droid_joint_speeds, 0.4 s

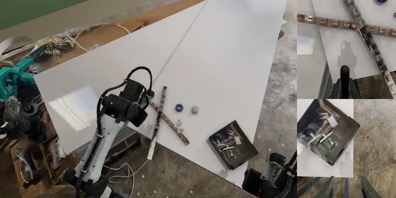R joints -6 79 99 -78 -2 -2, 307 -258 325, 53 -2 -85, -5 -100 -1, 42. L joints 0 98 117 -88 5 16, 355 218 305, 36 -8 -93, -29 -96 -3, 12. Camera 97 52 970, 46 21 -86, 42 -91 0

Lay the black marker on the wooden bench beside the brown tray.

[0.00, 0.00, 0.00, 0.00, 0.00, 0.00, 0.55, 0.33, -0.16, -0.14, -0.06, 0.04, 0.10, 0.94]
